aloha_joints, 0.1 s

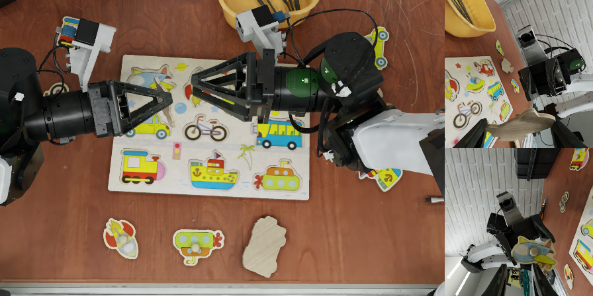R joints 30 107 42 65 -58 89, 295 25 160, 4 100 -1, 0 -1 -100, 29. L joints -14 87 27 40 59 -46, 285 84 138, 25 -95 -18, -37 -27 89, 68. Camera -2 5 850, 30 -1 -96, 0 -100 1
[-0.250, 1.520, 0.463, 0.702, 1.033, -0.808, 0.74, 0.516, 1.874, 0.727, 1.140, -1.019, 1.546, 0.32]

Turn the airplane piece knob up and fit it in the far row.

[-0.250, 1.511, 0.487, 0.771, 1.066, -0.810, 0.29, 0.527, 1.884, 0.719, 1.179, -1.013, 1.558, 0.32]
